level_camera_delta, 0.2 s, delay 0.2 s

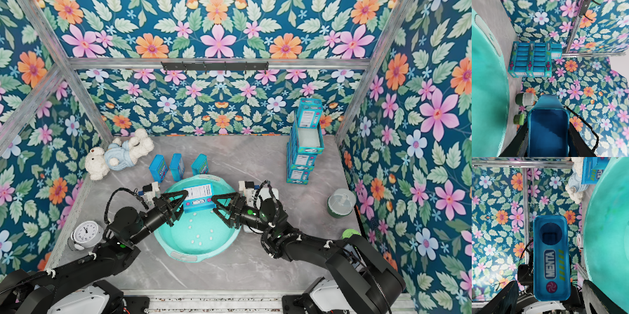R -61 683 363, -93 1 37, 1 100 0, 66. L -158 684 392, 73 0 68, 0 -100 0, 33. Camera 905, 0 78 63, 100 0 0

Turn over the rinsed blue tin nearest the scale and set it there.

R474501519501501501496 L500500500500500500490
